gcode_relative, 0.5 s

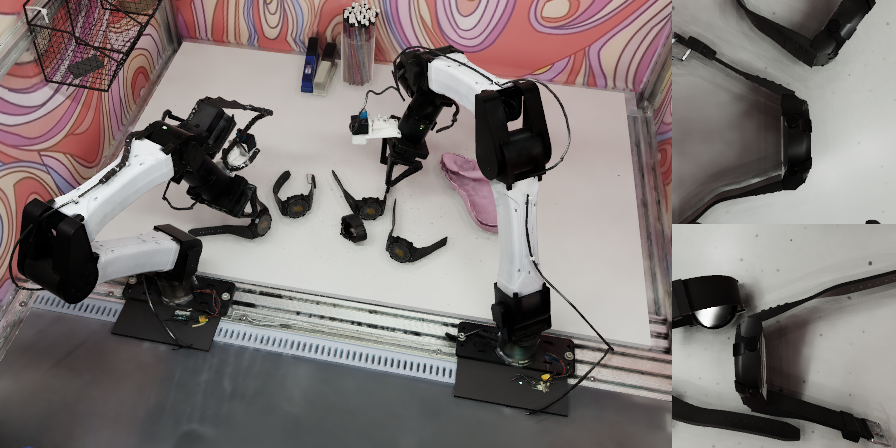R 290 -35 101, -22 36 -91, 95 28 -13, 64. L 143 224 98, 32 -28 -90, -36 -92 15, 65. Camera -657 -123 1053, 63 13 -76, 20 -98 0

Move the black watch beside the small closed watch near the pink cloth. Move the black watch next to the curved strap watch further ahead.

T1 G91 G1 X-0.4 Y0.1 Z-0.1 A0.1 B0.0 C-0.1 S64.3
T2 G91 G1 X-0.9 Y-0.9 Z-0.3 A0.0 B0.0 C0.0 S64.3
